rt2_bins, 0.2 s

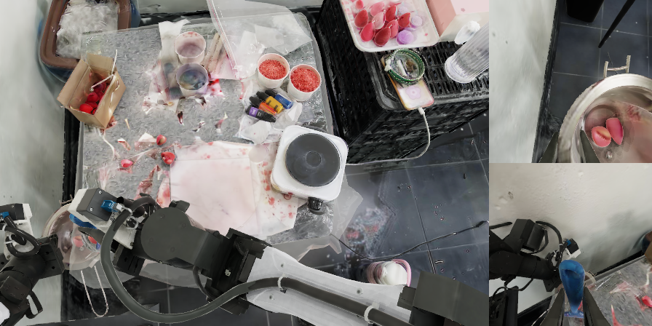R 196 190 169, 31 91 -28, 91 -37 -18, 16. L 202 349 -43, 56 4 -83, 14 -99 4, 18. Camera 118 1 682, 28 -8 -96, -10 -99 5

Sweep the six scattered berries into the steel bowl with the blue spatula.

0 132 138 128 128 128 128 255 128 128 128 128 128 128 253
